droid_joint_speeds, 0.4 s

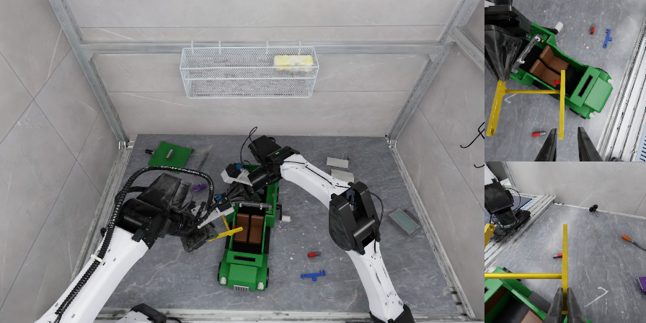R joints 35 136 119 -51 -64 -63, 338 115 166, -38 83 -40, 92 39 -6, 6. L joints -26 63 66 -64 21 35, 203 143 236, 24 -52 -82, -91 -41 0, 23. Camera -111 65 899, 63 0 -78, 0 -100 0

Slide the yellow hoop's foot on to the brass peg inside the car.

[0.00, -0.01, 0.00, 0.01, 0.01, 0.00, 1.00, 0.00, 0.00, 0.00, 0.00, 0.00, 0.00, 0.74]
